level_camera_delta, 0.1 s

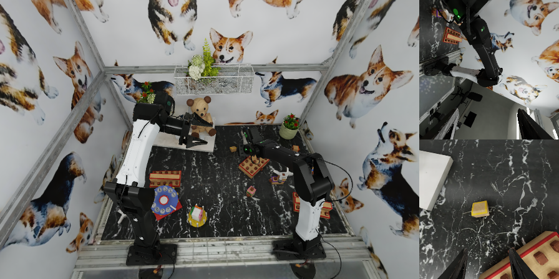R 180 793 613, -20 79 58, 98 11 18, 49. L -13 465 430, 96 26 -7, 26 -90 33, 67. Camera 884, 0 76 65, 100 0 0

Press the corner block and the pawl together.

R479524522517489492501 L500500500500500500501
